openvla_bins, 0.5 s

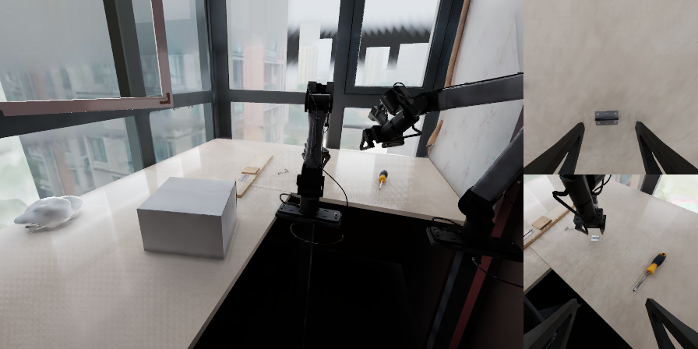R 408 -105 948, -20 39 90, 96 -9 25, 92. L 255 -35 1242, 2 89 45, 98 -12 19, 72. Camera 446, 0 -93 -36

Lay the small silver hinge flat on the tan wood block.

128 128 128 128 128 128 255 128 143 134 118 126 130 200
